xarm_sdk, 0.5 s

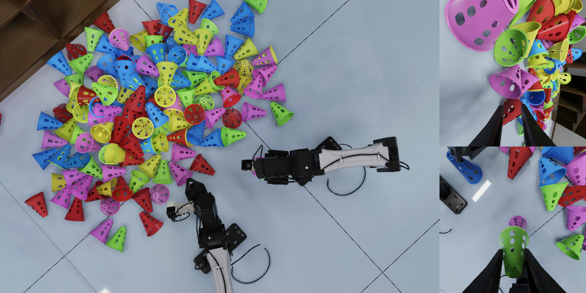R 108 -70 166, 15 25 -96, 71 -70 -7, 36. L 237 151 75, 75 -12 -66, 61 -28 74, 29. Camera 206 40 1499, 4 -3 -100, -67 -74 0
right.set_servo_cartesian([108.5, -70.0, 166.0, -176.0, -16.5, 44.6])
right.set_gripper_position(328)
left.set_servo_cartesian([237.1, 150.5, 74.9, 131.5, -8.0, 73.9])
left.set_gripper_position(271)

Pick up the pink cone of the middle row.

right.set_servo_cartesian([117.9, -71.9, 169.5, -179.6, -18.3, 45.7])
right.set_gripper_position(237)
left.set_servo_cartesian([247.8, 151.5, 90.9, 127.2, -7.3, 77.0])
left.set_gripper_position(274)
